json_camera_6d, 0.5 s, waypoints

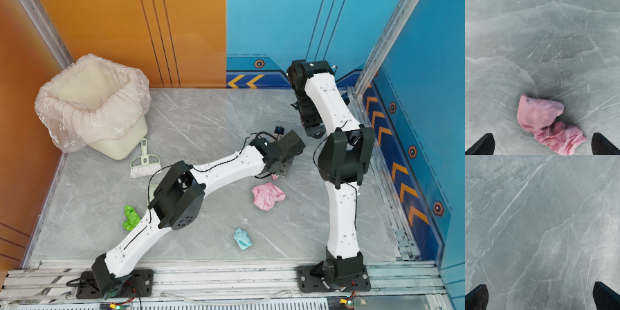R 272 -99 910, 38 44 81, 14 84 -52, 91. L 130 26 925, 14 4 99, 96 24 -14, 82. Camera 851, 2 -53 -85
{"right": {"position": [0.272, -0.099, 0.910], "rotation": [0.914, -0.315, -0.257, 0.144, 0.842, -0.520], "gripper": 0.091}, "left": {"position": [0.130, 0.026, 0.925], "rotation": [0.244, -0.970, 0.006, 0.960, 0.241, -0.141], "gripper": 0.082}}

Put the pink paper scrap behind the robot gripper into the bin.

{"right": {"position": [0.272, -0.099, 0.910], "rotation": [0.913, -0.315, -0.258, 0.144, 0.842, -0.520], "gripper": 0.091}, "left": {"position": [0.137, 0.021, 0.955], "rotation": [0.249, -0.968, -0.017, 0.960, 0.249, -0.132], "gripper": 0.077}}
